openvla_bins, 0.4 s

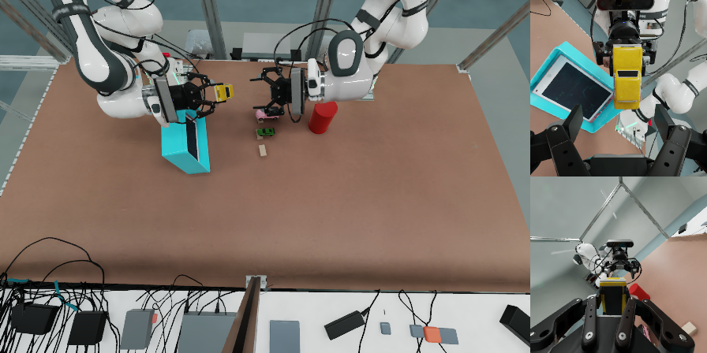R -140 -270 659, 98 -15 8, 10 88 47, 48. L -41 -270 669, -98 0 21, -9 -89 -45, 80. Camera 931, 1 -32 -95

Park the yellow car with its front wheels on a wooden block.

128 128 128 128 128 129 21 129 127 128 128 128 128 230
